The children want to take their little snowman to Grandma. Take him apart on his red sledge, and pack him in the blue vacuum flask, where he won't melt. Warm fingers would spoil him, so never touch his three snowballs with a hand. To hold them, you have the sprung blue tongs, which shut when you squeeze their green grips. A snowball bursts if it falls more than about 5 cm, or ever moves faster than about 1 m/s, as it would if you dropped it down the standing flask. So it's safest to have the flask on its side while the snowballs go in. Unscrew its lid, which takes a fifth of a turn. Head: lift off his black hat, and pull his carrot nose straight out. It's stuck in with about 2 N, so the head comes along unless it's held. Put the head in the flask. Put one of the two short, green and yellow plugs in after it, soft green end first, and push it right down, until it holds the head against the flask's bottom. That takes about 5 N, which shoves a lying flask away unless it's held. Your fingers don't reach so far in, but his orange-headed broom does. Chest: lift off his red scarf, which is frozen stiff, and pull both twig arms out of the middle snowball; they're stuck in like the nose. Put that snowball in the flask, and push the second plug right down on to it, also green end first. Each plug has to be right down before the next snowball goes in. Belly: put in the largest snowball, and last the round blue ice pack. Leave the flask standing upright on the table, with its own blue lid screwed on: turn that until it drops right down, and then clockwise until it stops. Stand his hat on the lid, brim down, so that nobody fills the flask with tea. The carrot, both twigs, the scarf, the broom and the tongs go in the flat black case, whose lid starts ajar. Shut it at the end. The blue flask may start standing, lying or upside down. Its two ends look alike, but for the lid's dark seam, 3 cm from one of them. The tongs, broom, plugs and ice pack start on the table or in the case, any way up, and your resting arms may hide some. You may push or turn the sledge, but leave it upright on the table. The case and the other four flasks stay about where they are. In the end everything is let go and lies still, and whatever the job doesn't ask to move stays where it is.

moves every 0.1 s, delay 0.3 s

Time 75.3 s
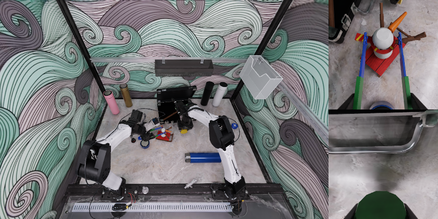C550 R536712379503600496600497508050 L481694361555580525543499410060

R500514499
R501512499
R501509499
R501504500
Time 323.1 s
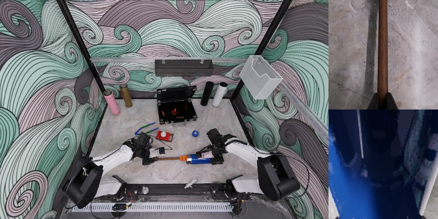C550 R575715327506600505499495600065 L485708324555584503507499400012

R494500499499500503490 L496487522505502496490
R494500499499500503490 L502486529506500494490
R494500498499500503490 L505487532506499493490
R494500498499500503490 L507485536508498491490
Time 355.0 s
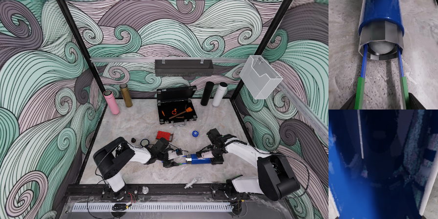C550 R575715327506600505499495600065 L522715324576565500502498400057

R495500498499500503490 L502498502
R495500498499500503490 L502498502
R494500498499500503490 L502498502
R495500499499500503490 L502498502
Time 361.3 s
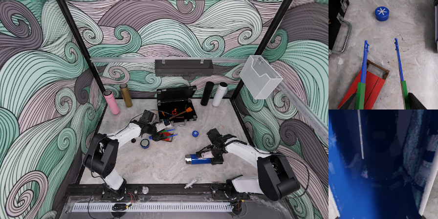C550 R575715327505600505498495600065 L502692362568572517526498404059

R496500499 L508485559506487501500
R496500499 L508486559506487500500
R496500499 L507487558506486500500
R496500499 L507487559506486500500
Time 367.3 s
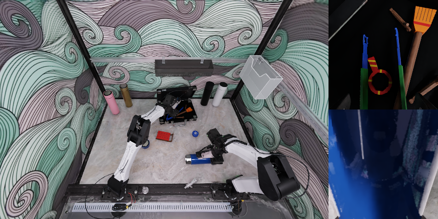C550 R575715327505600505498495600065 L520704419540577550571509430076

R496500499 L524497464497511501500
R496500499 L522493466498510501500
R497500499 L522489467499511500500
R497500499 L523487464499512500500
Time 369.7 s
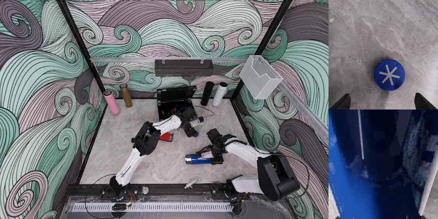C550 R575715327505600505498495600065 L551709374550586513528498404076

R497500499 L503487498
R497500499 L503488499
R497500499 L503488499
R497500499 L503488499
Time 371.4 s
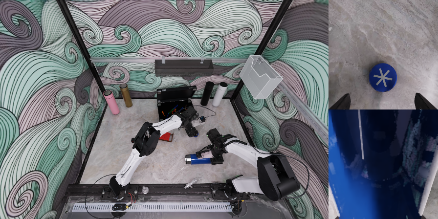C550 R574715327505600505498495600065 L553706373552585512526498403073

R497500499 L508532504
R497500499 L507538505498498503500
R497500499 L506538504498498503500
R497500499 L504532504498498502500
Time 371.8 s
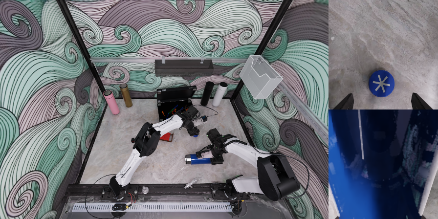C550 R574715327505600505498495600065 L556704373554583513524499403068

R497500499 L504529504
R497500499 L504528506
R497500499 L505531506499498502500
R497500499 L504533505498498502500
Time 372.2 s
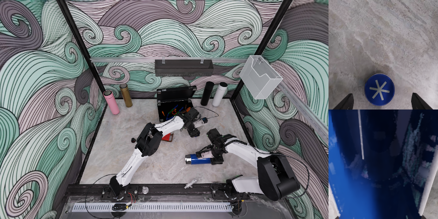C550 R574715327505600505498495600065 L557708373554583512524499403068

R497500499 L503530504498498502500
R497500499 L501527503498498502500
R497500499 L501524503499498502500
R497500499 L501524503499498502500
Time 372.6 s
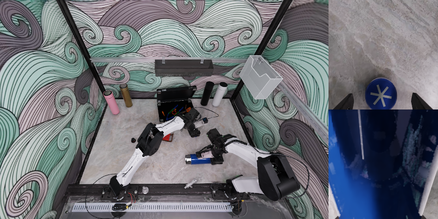C550 R574715327505600505498495600065 L558710374554583512524499403068

R497500499 L501524503498498502500
R497500499 L500524502498498502500
R497500499 L499522502498498503500
R497500499 L498515501
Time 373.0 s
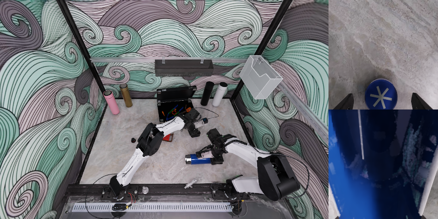C550 R574715327505600505498495600065 L559711374554583513524499403068

R497500499 L499506502
R497500499 L500499502
R497500499 L501497502
R497500499 L500498501
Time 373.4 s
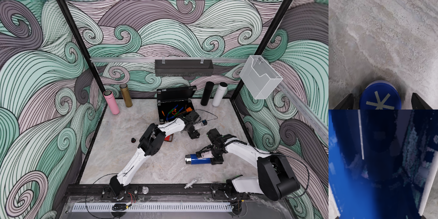C550 R574715327505600505498495600065 L558717374552585511525497403068

R497500499
R497500499
R497500499
R497500499 L500500499500500500470
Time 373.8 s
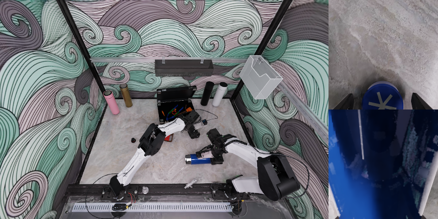C550 R574715327505600505498495600065 L558716375552584512526498403068

R497500499 L500499499500500500470
R497500499 L500500499500500500484
R497500499 L500500499500500500494
R497500499 L499500499500500500494
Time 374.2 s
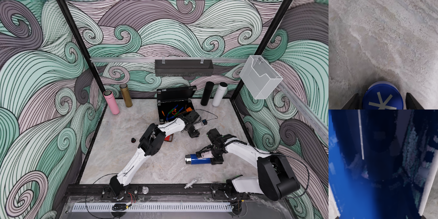C550 R574715327505600505498495600065 L558716375552584512526498403045

R497500499 L500500499500500500494
R497500499 L499500499500500500504
R497500499
R497500499
R497500499
R497500499
R497500499
R497500499 L495486496
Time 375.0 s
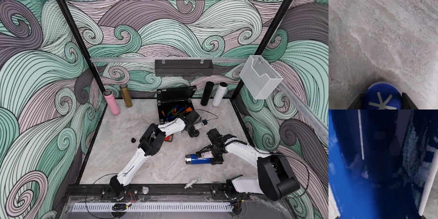C550 R574715327505600505498495600065 L559716375552584513526498403045

R497500499 L492472493498501502500
R497500499 L490464491497501502500
R497500499 L488455491499502495500
R497500499 L487446493501502486500
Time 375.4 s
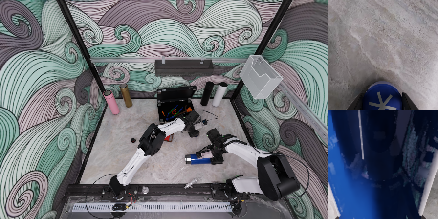C550 R574715327505600505498495600065 L558716374552585512526498403045

R497500499 L486446486503505483500
R497500499 L489447485506506482500
R497500499 L493451484507505482500
R497500499 L494455481507505483500
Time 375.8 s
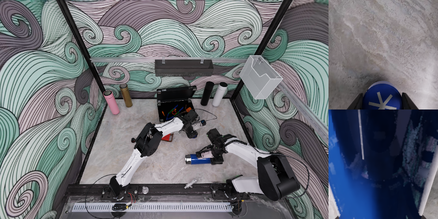C550 R574715327505600505498495600065 L551709367553585508525493403045

R497500499 L494454481506505483500
R497500499 L494453481506505483500
R498492498499501505490 L493451480506505482500
R499484498499502509490 L491450479506505482500
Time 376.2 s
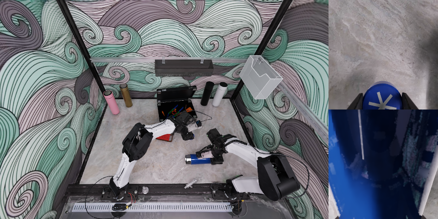C550 R574715327505600505498495600065 L545701359561578509521494402045

R499480498499502512490 L490451479505505482500
R498478497499501513490 L490451479504505482500
R497476499500499513490 L488452479504505482500
R497475502502499513490 L487453478504506482500
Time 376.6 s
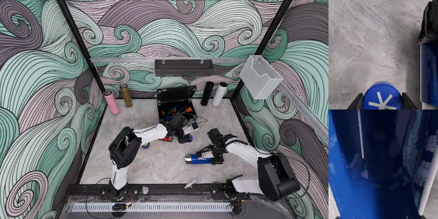C550 R574714326499600503500497600065 L540691351570570509517495402045

R497475504503499514490 L486454477504506482500
R497475506504498515490 L487453477503506483500
R496476507504498515490 L486454477503506483500
R496476507503498515490 L486455476503506483500
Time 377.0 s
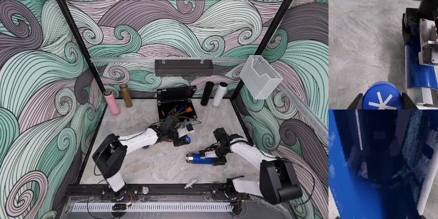C550 R575711325487599501502500600065 L534682342579561508513496401045

R495477507503498516490 L484457475503506483500
R495477507503498516490 L484457474503506484500
R489479505503498517490 L485458476503506484500
R482481503502497518490 L486459477503506485500
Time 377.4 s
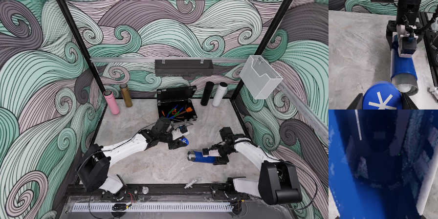C550 R575708325474597501502499600065 L528672334586550506509496400045

R475482502502497519490 L495473482502505488500
R471484501501498520490 L503485486501505491500
R470486502501499520490 L507491492501504494500
R468488501501499521490 L506492496501503495500
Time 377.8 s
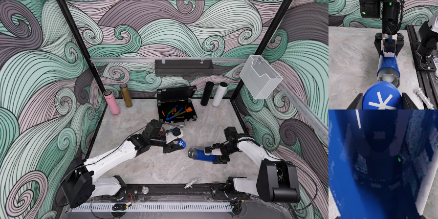C550 R572706326460592502501499600065 L523663327592539504505498400045

R468489501500500521490 L505489499502502495500
R469488502501501521490 L504489500502502496500
R476487504501502517490 L503490499502502496500
R479486505501502515490 L503490499502502496500
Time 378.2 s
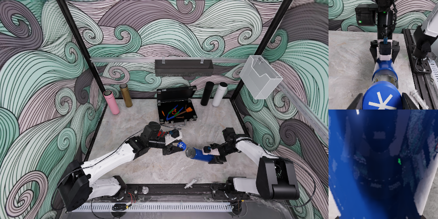C550 R564705325446584500499499600065 L523663325593537503504497400045

R480486506501502514490 L503491499501502497500
R481487504500502514490 L502493499501502498500
R482487503500502513490 L502495500
R487487504500502510490 L501495501
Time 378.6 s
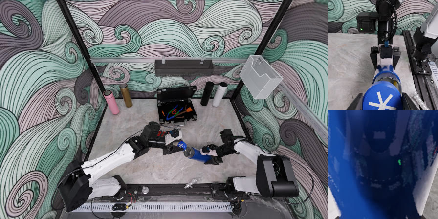C550 R559705325436577501499498600065 L524662325594535502503498400045

R487486505500502510490 L501496502
R486487504500502511490 L501496502
R485487503499501511490 L501497502
R487488503499501510490 L501498502
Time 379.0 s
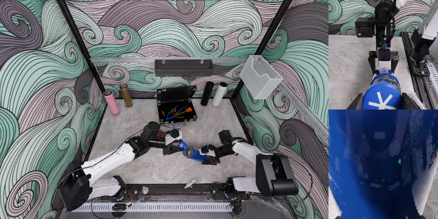C550 R556705325431573501499498600065 L524662324594534501501498400045

R490487504500501508490
R493487504500502507490
R494487503500502506490
R494487503500501506490
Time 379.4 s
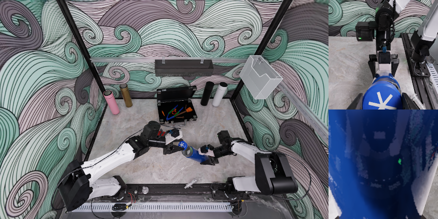C550 R554705325428569500499499600065 L524660325594534501501498400045

R494487503500501506490
R495488503501501505490
R497490503501501503490
R498492503
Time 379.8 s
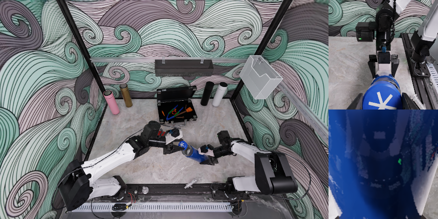C550 R553704325426567500500500600065 L525660325594534501501498400045

R499494503
R500497502
R501499502
hold
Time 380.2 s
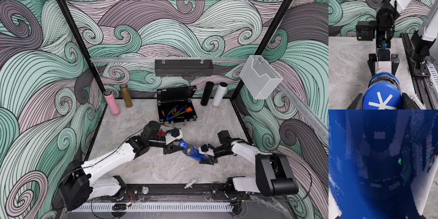C550 R552702326424565501501499600065 L525660325594534501501499400045

hold
hold
hold
L502504500
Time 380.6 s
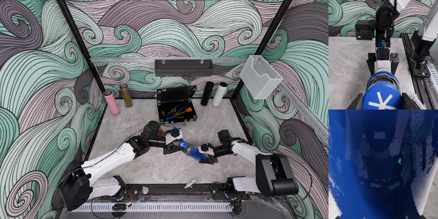C550 R552702326424565501501499600065 L525660325594534501501499400045

L504506500500500499500
L505508501
L504506500
L504508500500499498500
L504510500
L505513500499498498500
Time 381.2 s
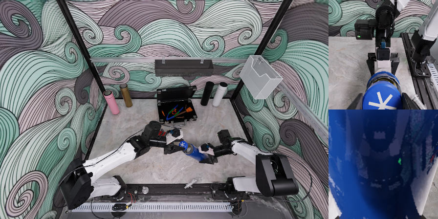C550 R552702326424565501501499600065 L526661325594533500501499400045

L503512500
L501509500
L500506500
L500506500
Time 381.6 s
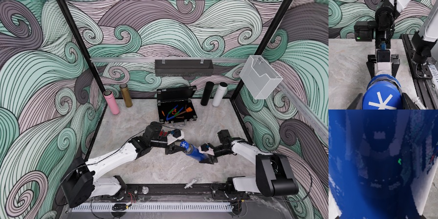C550 R552702326424565501501499600065 L527663325595532500501499400045

L499507499
L499507499
L499504500
L500501500
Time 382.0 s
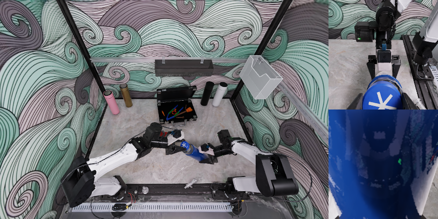C550 R552702326424565501501499600065 L527663325595531501502499400045

hold
hold
hold
hold
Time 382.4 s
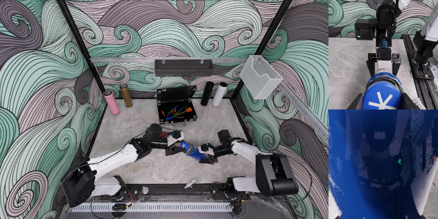C550 R552702326424565501501499600065 L527664325595531502502499400045

L501502499
L502504498501501500500
L504506499
L505507500
L504505501
L502502501
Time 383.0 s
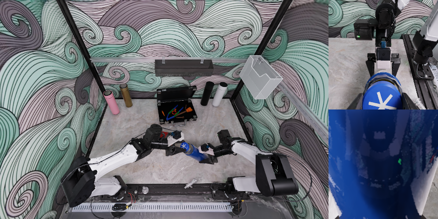C550 R552702326424565501501499600065 L528665325595531501502499400045

hold
hold
hold
hold
